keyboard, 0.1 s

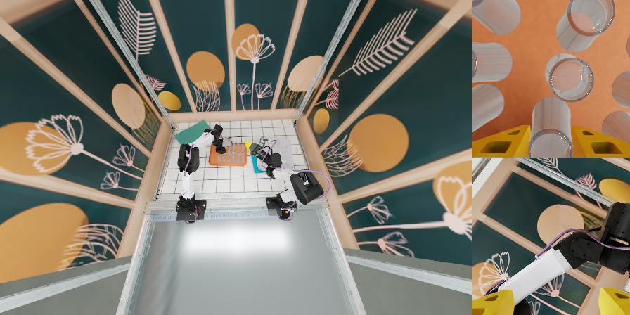R 54 653 462, -80 -33 50, -3 85 52, 51. L -114 889 569, 33 94 6, 17 1 -99, 25. Camera 946, -2 87 49, 100 2 0

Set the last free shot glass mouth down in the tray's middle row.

L> x14
